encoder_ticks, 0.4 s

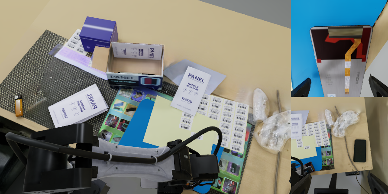R joints -13 77 99 -85 -6 -12, 273 -271 307, 47 1 -88, 2 -100 0, 92. L joints -58 103 62 -49 0 6, 168 -28 17, 1 -1 -100, -89 -45 -1, 91. Camera 69 -6 780, 35 20 -92, 50 -87 0
1902,2926,3176,1083,1978,1913,92,1394,3218,2754,1495,2052,2120,91

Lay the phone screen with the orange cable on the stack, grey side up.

1902,2926,3176,1083,1978,1913,92,1397,3229,2749,1498,2057,2123,88
